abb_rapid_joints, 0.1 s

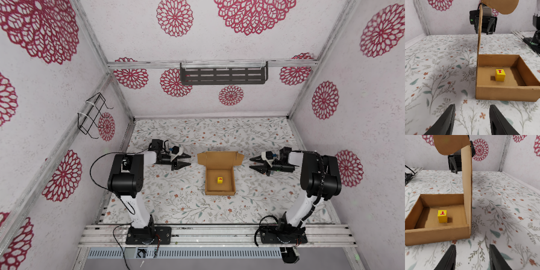R joints -13 107 52 -40 -82 -97, 311 -203 111, 21 97 -15, 98 -20 7, 39. L joints -1 109 56 -14 77 69, 335 130 109, 5 -98 -20, -100 -4 -5, 43. Camera -126 41 891, 63 1 -78, -1 -100 -2
T_ROB_R: MoveAbsJ [-12.7,106.6,52.3,-40.0,-81.7,-97.0], vmax, fine, tool0;
T_ROB_R: g_MoveTo 39.1;
T_ROB_L: MoveAbsJ [-0.9,109.5,56.0,-14.3,77.5,69.5], vmax, fine, tool0;
T_ROB_L: g_MoveTo 42.8;

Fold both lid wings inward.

T_ROB_R: MoveAbsJ [-12.5,107.1,52.6,-42.5,-82.0,-96.5], vmax, fine, tool0;
T_ROB_R: g_MoveTo 40.3;
T_ROB_L: MoveAbsJ [-0.6,111.1,56.9,-18.6,80.9,72.8], vmax, fine, tool0;
T_ROB_L: g_MoveTo 43.7;
